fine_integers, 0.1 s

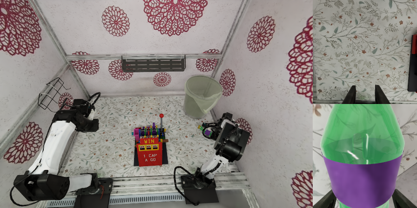R 297 -515 34, 21 -15 -97, 80 -55 26, 81. L 267 302 234, 31 -1 -95, 0 -100 1, 25. Camera -116 -46 884, 65 -3 -76, -4 -100 0
29750,-51451,3395,25680,13531,1682,8088,26748,30175,23367,30937,39,4912,2522

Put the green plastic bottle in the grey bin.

29854,-51254,3300,25703,13544,1708,8155,26773,30174,23359,30934,36,4922,2482
